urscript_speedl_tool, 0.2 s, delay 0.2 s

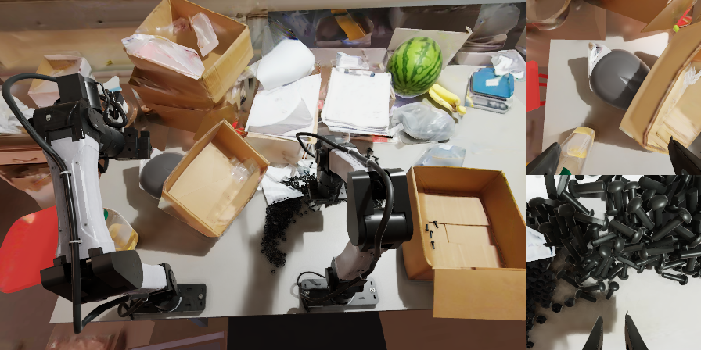R 170 824 435, 1 100 -2, 100 -1 3, 17. L -328 553 439, -4 88 48, 100 1 6, 92. Camera 865, -2 83 55, 100 2 0

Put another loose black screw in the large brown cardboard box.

speedl(in_tool([0.000, -0.005, 0.024, 0.00, 0.01, 0.05]), a=5) # right
rq_move(206) # right
speedl(in_tool([0.000, 0.000, 0.000, 0.00, 0.00, 0.00]), a=5) # left
rq_move(0) # left
